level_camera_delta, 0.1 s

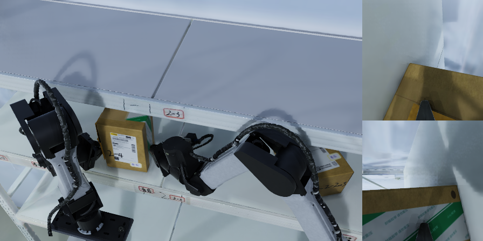R -85 760 642, -54 33 77, 29 94 -19, 0. L -239 776 665, 62 40 67, 29 -91 28, 0. Camera 828, 0 71 71, 100 0 0

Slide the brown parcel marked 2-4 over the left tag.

R448503499500492497500 L474490504507499491500
